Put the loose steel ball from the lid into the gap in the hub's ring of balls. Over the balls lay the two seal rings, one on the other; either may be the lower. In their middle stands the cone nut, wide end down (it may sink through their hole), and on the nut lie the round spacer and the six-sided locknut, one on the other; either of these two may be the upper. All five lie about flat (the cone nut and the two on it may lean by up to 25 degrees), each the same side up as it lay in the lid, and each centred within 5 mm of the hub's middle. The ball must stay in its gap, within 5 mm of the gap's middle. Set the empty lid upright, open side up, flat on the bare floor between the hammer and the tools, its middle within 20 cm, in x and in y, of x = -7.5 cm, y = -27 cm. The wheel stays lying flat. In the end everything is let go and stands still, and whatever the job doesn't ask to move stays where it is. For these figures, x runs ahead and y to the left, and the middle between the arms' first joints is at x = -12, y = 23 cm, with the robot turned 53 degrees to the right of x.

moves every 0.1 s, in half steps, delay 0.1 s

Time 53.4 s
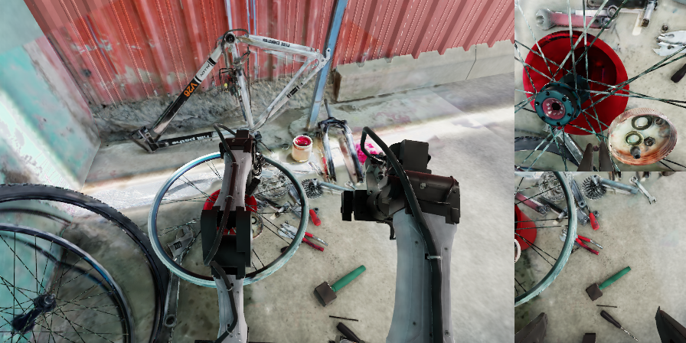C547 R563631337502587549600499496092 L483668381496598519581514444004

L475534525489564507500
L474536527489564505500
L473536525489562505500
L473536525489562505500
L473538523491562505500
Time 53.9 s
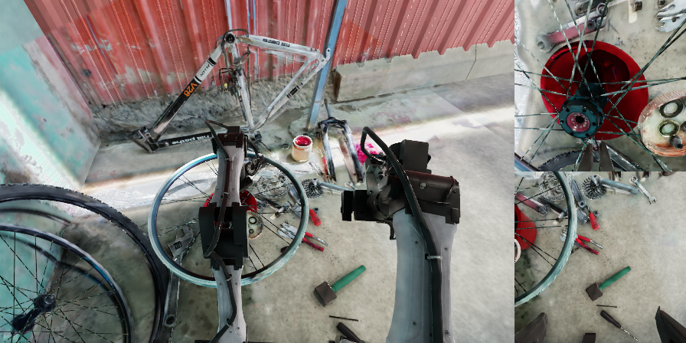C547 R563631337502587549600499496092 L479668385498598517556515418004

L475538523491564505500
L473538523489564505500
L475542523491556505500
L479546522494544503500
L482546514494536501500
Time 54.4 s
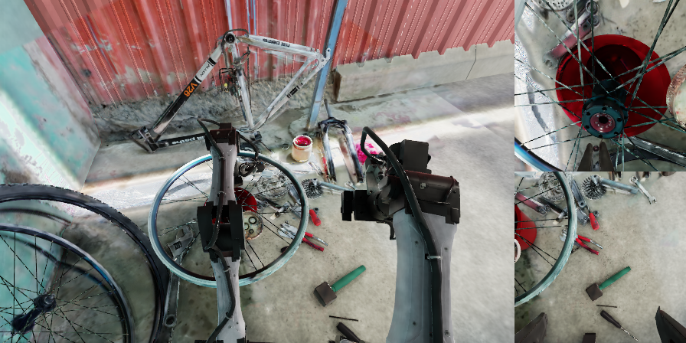C547 R563631337502587549600499496092 L475669389499599517525516405004

L484542514494530499500
L486546512492522499500
L491552509490514499500
L496554503488508497500
L496548501490506497500
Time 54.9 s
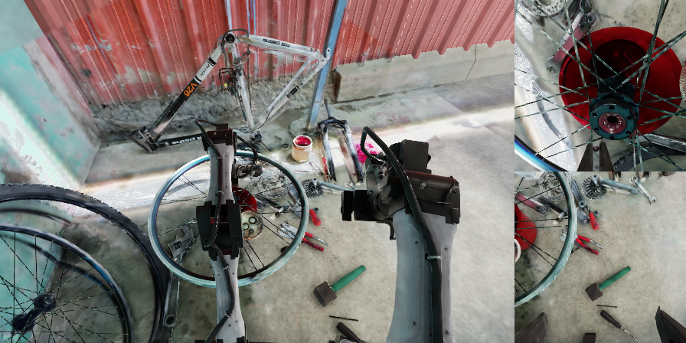C547 R563631337502587549600499496092 L473671390499599516514516402004

L496542501490504497500
L496542499490504497500
L496542501490504497500
L496542499490504497500
L496536499492502497500
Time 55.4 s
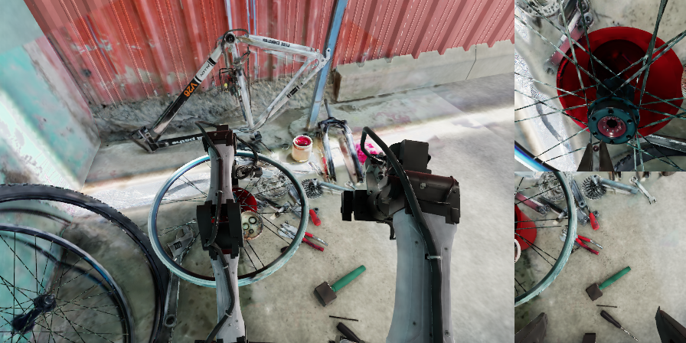C547 R563631337502587549600499496092 L473674390500599514513514402004

L496518499
L498508500
L500508500
L500506500
hold
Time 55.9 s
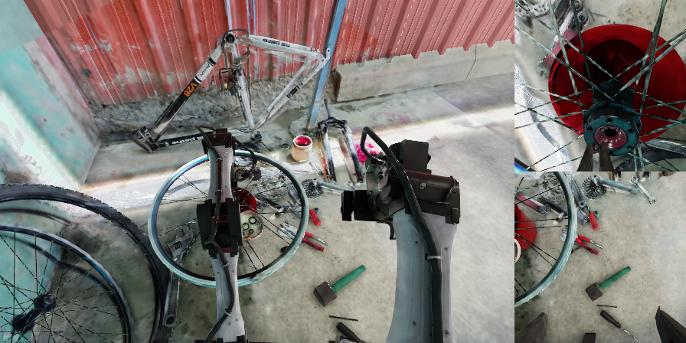C547 R563631337502587549600499496092 L473676390501599512513512402004

hold
L492504499
L486506498
L486506498
L490510497
L498510498496500499500
L501512496
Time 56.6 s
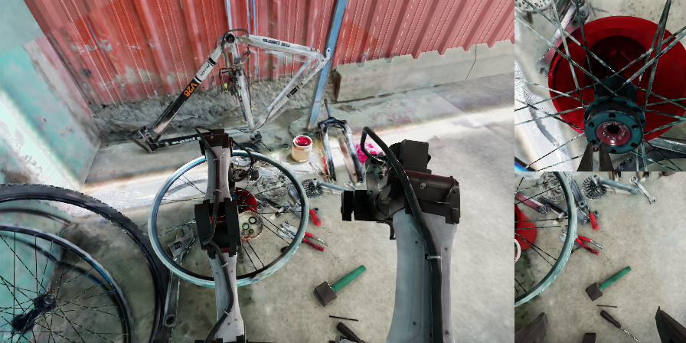C547 R563631337502587549600499496092 L470678391501599513513512402004

L500510498
L502506500498500500500
L502508498
L500508498
L502506498496500501500
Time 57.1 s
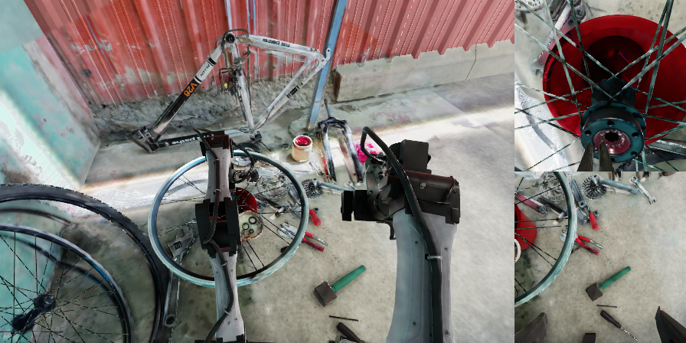C547 R563631337502587549600499496092 L470679390501599511513511401004

L502504498
L502502500
L502494502
L502494502
L500494502
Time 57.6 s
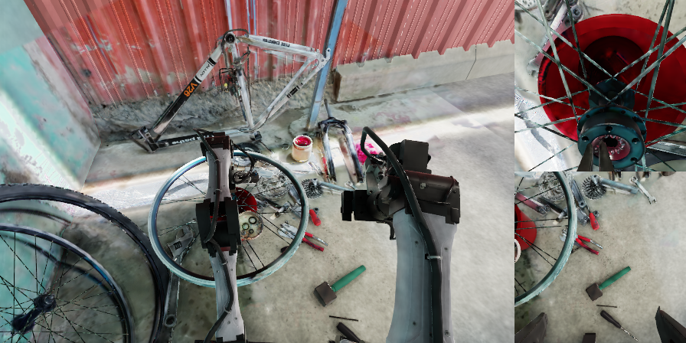C547 R563631337502587549600499496092 L471681390502600509513509401004

L500494502
hold
hold
hold
hold
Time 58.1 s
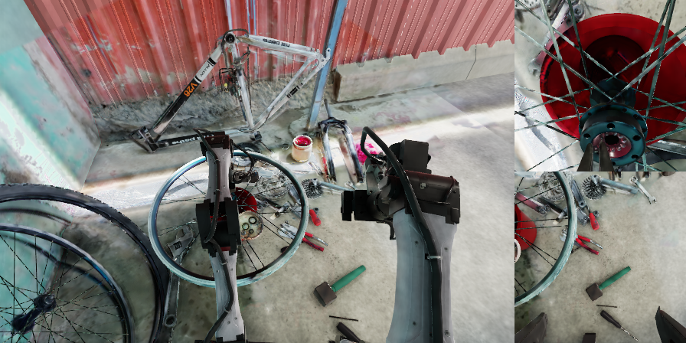C547 R563631337502587549600499496092 L470680390501600510513509401004

hold
L504500499
L510500497
L508500497
L507500495
L507500495
L507500495
L507500495
L507500495
L507500495
L504496497
L502494498
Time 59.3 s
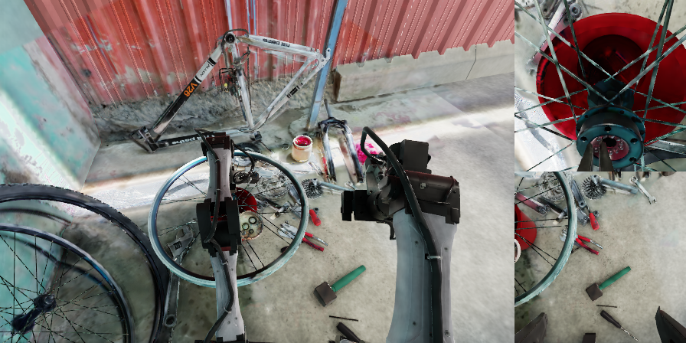C547 R563631337502587549600499496092 L471681390500600509513508401004

L502494498
L502494498
L502494498
L502494500
L502494500
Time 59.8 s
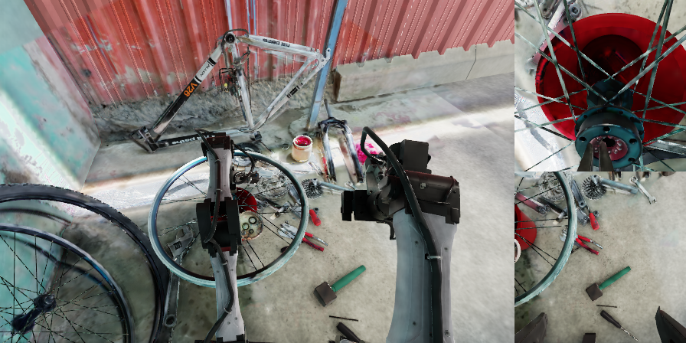C547 R563631337502587549600499496092 L471681390500600508514508401004

L502494500
L502494500
L502494500
L502494500
L500496500
L500496502
L498496502
L498496502
L500496502
L498496502
L498496502
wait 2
L496498501
L494496503
L492496503
L489496505
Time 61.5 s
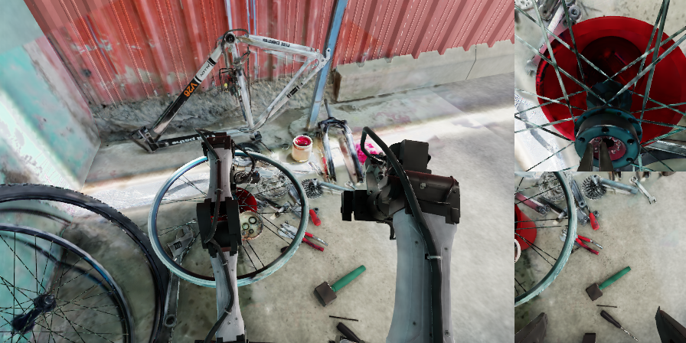C547 R563631337502587549600499496092 L471680390501600509514509401004

L492498503
L492502503
L492504501
L492504501
L492504501
L492504501
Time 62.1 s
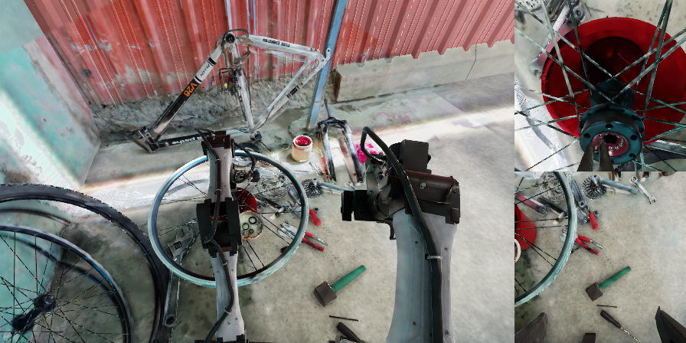C547 R563631337502587549600499496092 L471679390501599510513510401004

L492508501
L494514499
L498514498
L500514498
L500514498
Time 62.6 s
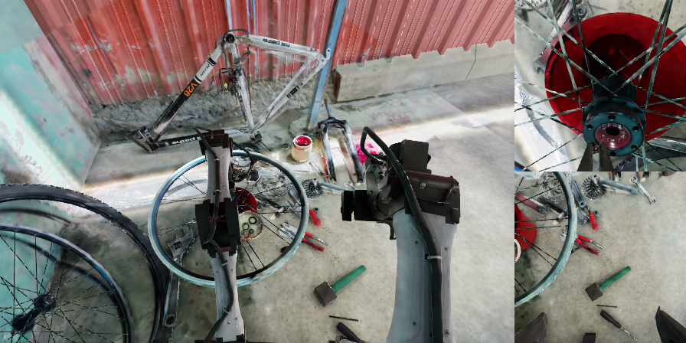C547 R563631337502587549600499496092 L470678391501599511513511401004

L500514498
L500514498
L502512498
L500510498
L500506500
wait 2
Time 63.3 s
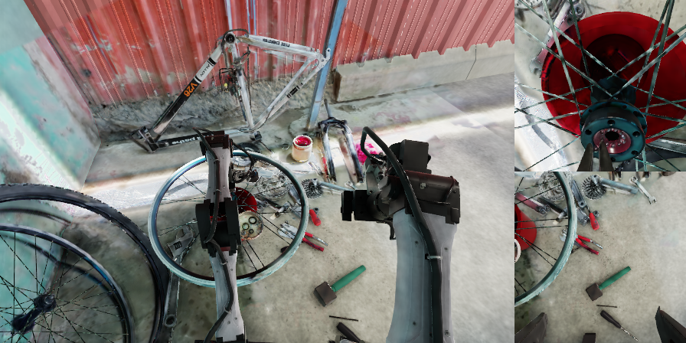C547 R563631337502587549600499496092 L470680390501600510513510401004

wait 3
L506498499
L510498499
L510498497
L510498497
L509498495
L508496497
L508496497
L508496497
L506496497
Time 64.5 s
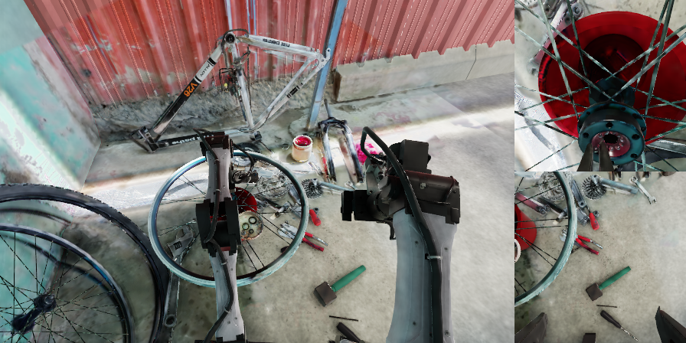C547 R563631337502587549600499496092 L470681390501600508513508401004

L504494499
L504492501
L504492499
L504492501
L504492501
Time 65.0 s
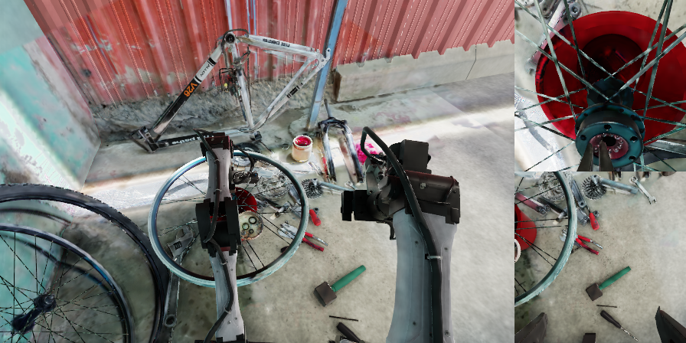C547 R563631337502587549600499496092 L470681390501600508514508401004

L504492501
L502492500
L498492500
L498492500
L498492500
L498492500
L498494502
L500494500
hold
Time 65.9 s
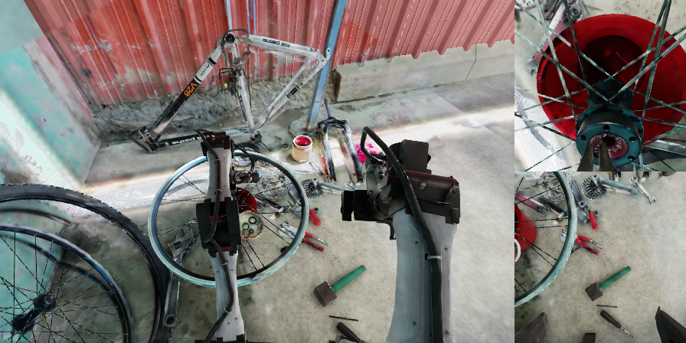C547 R563631337502587549600499496092 L471680390501600509514509401004

hold
hold
hold
hold
L498502500500502500514
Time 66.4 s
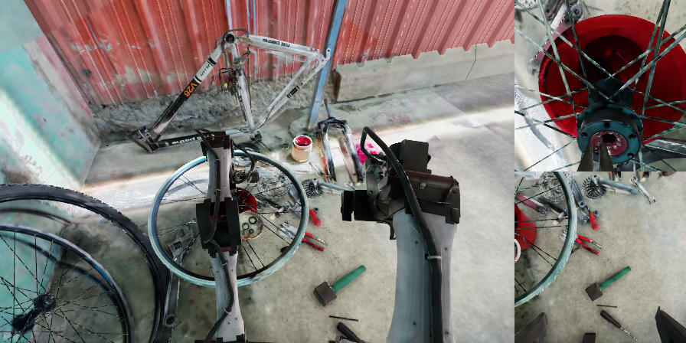C547 R563631337502587549600499496092 L471680390501600509514509401004

L500502500500502500508
hold
hold
hold
hold
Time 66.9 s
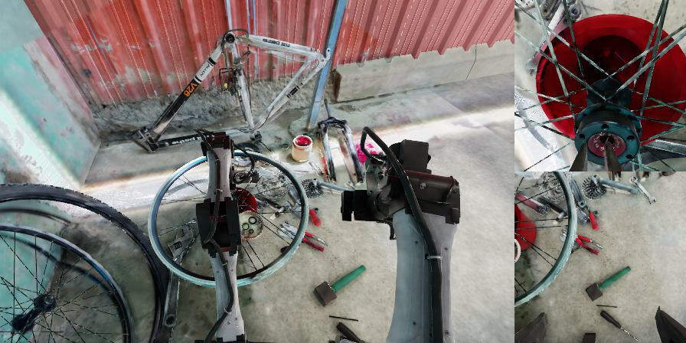C547 R563631337502587549600499496092 L471680389501600509514508401013

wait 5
L498496500
L500492500502498498500
L500482500504498499500
L498474500506498499500
L500470500506498499500
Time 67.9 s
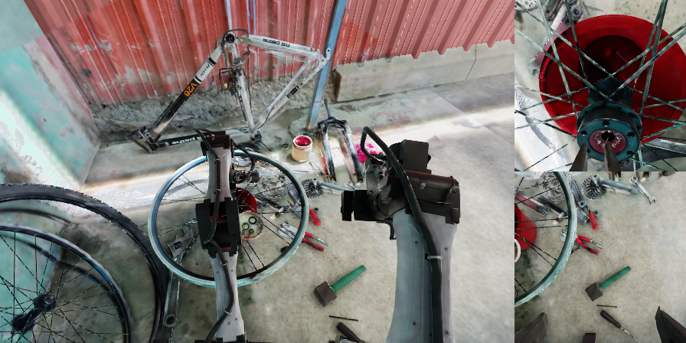C547 R563631337502587549600499496092 L471678390501599511513510401013

L500470500506498499500
L500472500506496499500
L502468498508496499500
L518466484504486501500
L532468470500478500500
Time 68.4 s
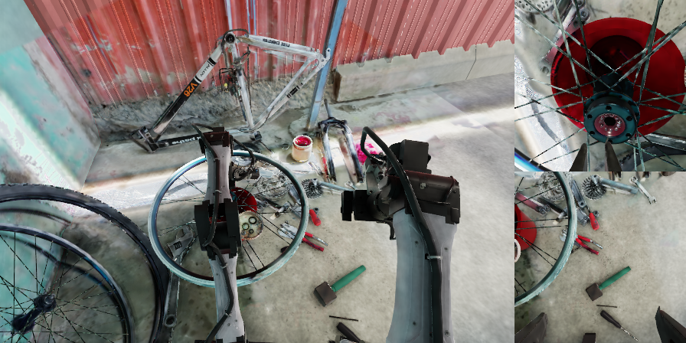C547 R563631337502587549600499496092 L471672389500599515514515402013

L550480456496468499523
L557490449494462501523
L554504442496456503512
L550512442498454504500
L542522439498454504500
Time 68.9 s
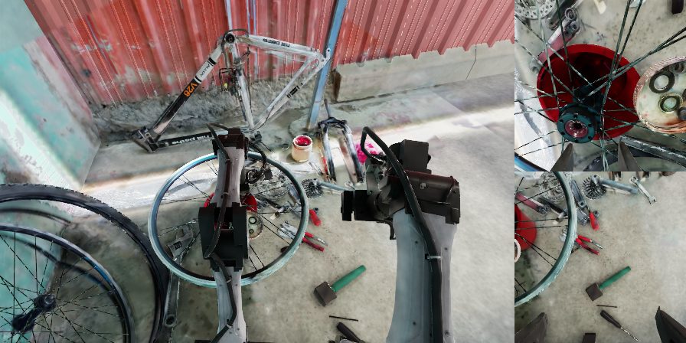C547 R563631337502587549600499496092 L484670378498599513530513406035

L538528438499454504500
L534536442501456504500
L529536449501460504500
L517528464499468504500
L507530479501476504500
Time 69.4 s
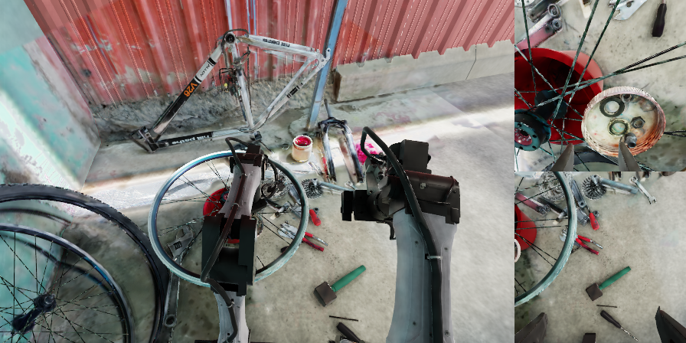C547 R563631337502587549600499496092 L493675367496599514548514413035

L502534488503482504500
L500536488501486504500
L499526492499490504500
L497522496498492504500
L496520499498492504500
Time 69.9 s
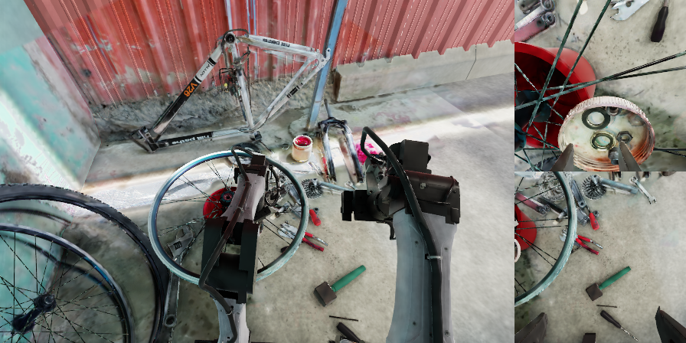C547 R563631337502587549600499496092 L494680365495599515553516417035

L496522499498494504500
L496520499498494504500
L496522499495494505500
L494524501495496505500
L494526503493496505500
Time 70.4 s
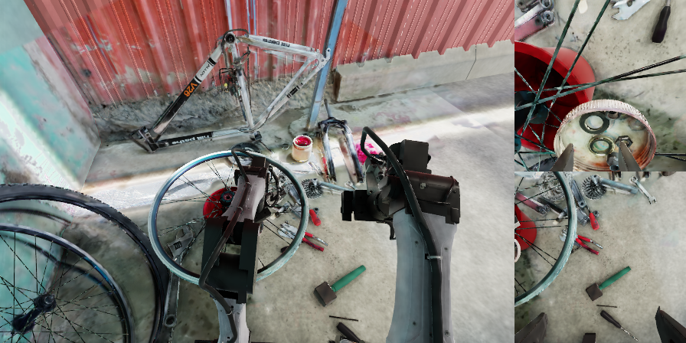C547 R563631337502587549600499496092 L494682365494599516554516417035

L494526501493496505500
L494526501493496505500
L494526499493496505500
L494526499493496505500
L494526499494496503500
L494526499494496503500
L496526499494496503500
L496522499494496503500
L498512500
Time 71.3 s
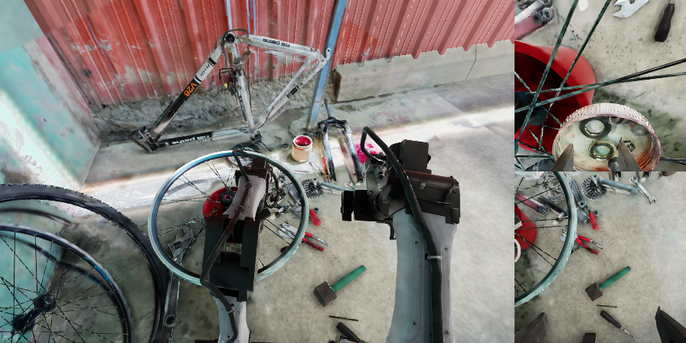C547 R563631337502587549600499496092 L493684365493599514554515418035

hold
hold
hold
L499502504
L497506508
L497508508
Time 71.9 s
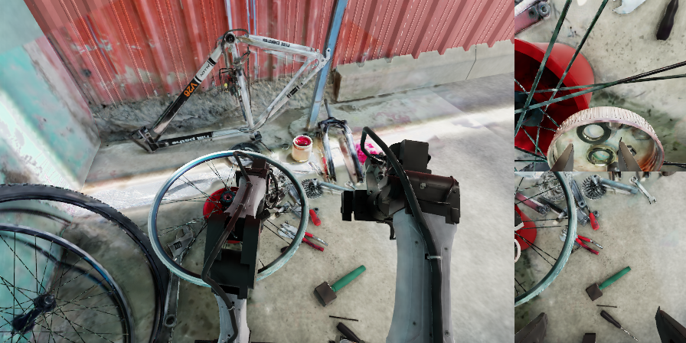C547 R563631337502587549600499496092 L493686365492599512555515418035

L497508510
L497506510500502500500
L497506508
L499504508
L501500510
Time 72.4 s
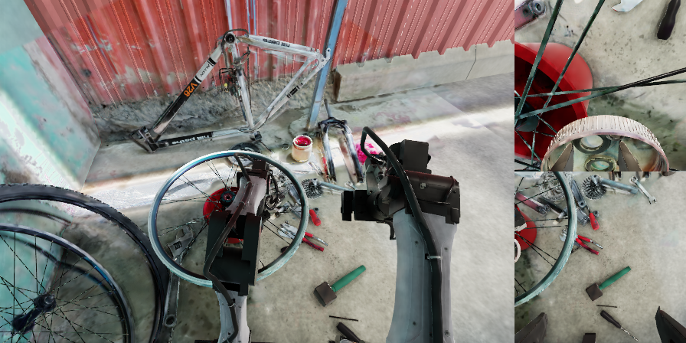C547 R563631337502587549600499496092 L493688365492599511555514418035

L499502510
L499504510
L499504510
L499504510
L499502510
L499502510
L499502510
L499502508
L501502508
L501502508
L503498506
L505492507
L503494506
L503494506
L503494506
L503494506
L503494506
L503494506
L503494506
L503494506
L503494506
L503494506
L503494506
L503494506
L501494504
L502494502
L502494500
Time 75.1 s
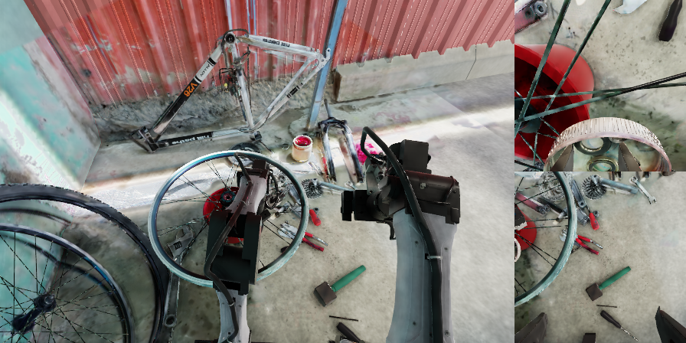C547 R563631337502587549600499496092 L493688366492599512555514418035

L500496500
L500496498
L500496498
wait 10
L498498500502498500500
L494496497500496500500
L492498497500494498500
L490498497500492498500
L490498497500492498500
L492496497500494500500
L492498497500494500500
L492500499500494500500
L494502499500494500500
L492504499500494500500
L492504499500494500500
L494504497498494500500
L494504497498494500500
L494504499500494500500
L494504499500494500500
L494504497
L494504497
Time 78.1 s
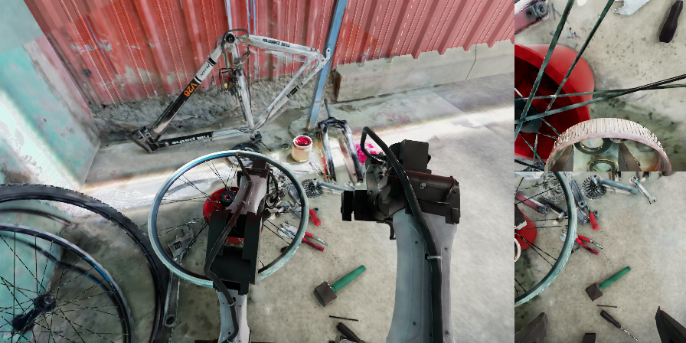C547 R563631337502587549600499496092 L493688366492599512556514418035

L494504497
L496504498
L496504498
L496504498
L498502498
L498502498
hold
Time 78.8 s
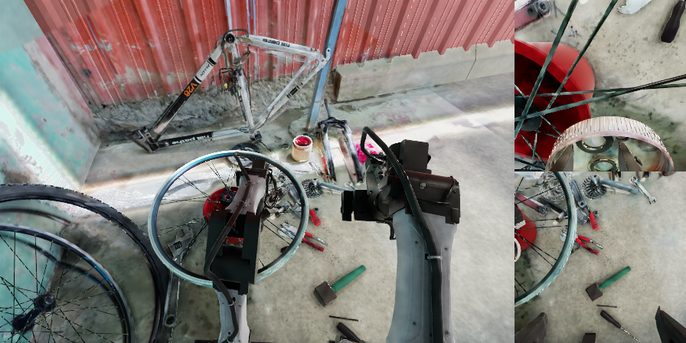C547 R563631337502587549600499496092 L492688366492599512557514419035

L500504498
hold
hold
hold
hold
L502500500
L504500501
L506500501
L508500503
L508500503
L508500503
L508502503
L508504503
L506504503
L504504502
L504504502
L504504502
L504504502
L504504502
L502504502
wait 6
L504498502502500498500
L506494503
L506496503
L503494504
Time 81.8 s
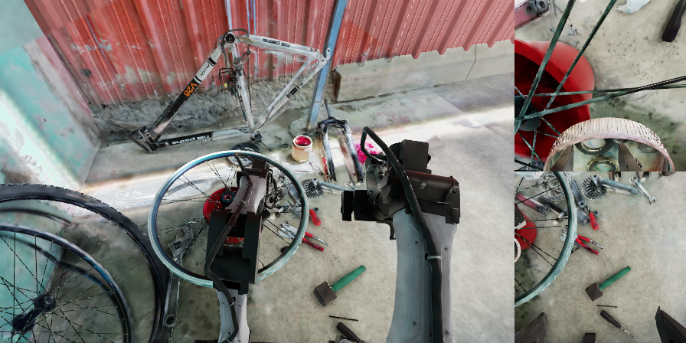C547 R563631337502587549600499496092 L492688366491599512557515419035

L504496502
L504496502
L504496502
L504496502
L504496502
L504496502
L504496502
L504496502
L504496502
L504496502
L504496502
L502496502
L502496502
hold
L498496500
L496496499
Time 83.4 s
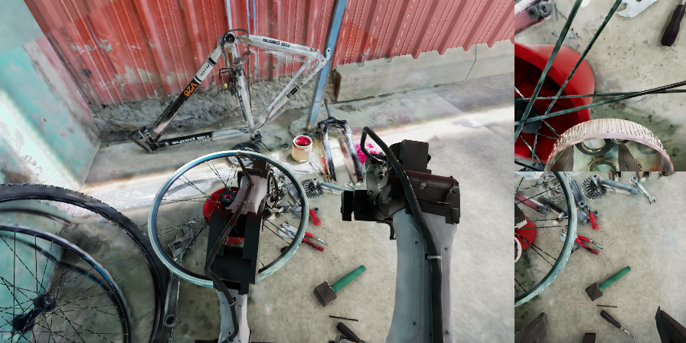C547 R563631337502587549600499496092 L493688367492599513558515420035

L496498498
L496498498
L496498498
L496498498
L496498498
L496498498
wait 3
L498500500
L498502500
L498504500
L498506500
L498506498
L498506498
L498506498
L498506498
L498506498
L498506498
L498506498
L498506498
L500506498
L500506498
L501506496
L499506496
L499506496
L501504496
L501504496
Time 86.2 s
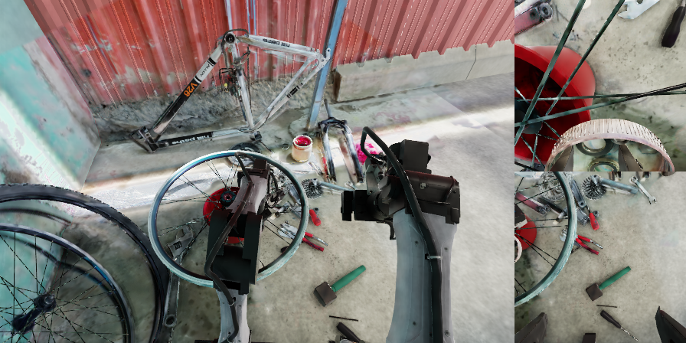C547 R563631337502587549600499496092 L494688367492599513558515420035

L499502496
L498502498
hold
L501502496
L500502498
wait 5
L500502498498500500495
L500502498498500500495
L500502498498500500495
L500502500500500500495
L500502500500500500495
hold
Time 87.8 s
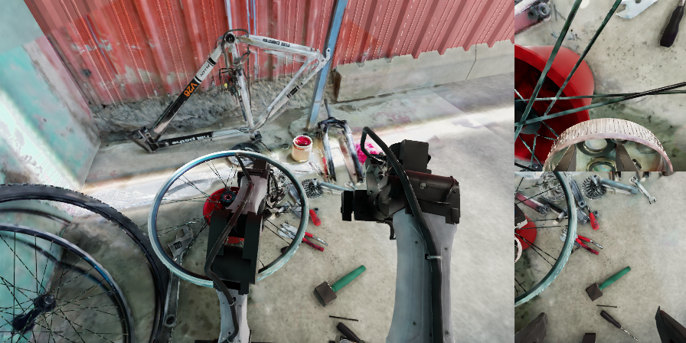C547 R563631337502587549600499496092 L494688367492599513558515420031

L500502500500500500508
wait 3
L500498500
L498496498
L499484496
L499472494
L501452494502498500500
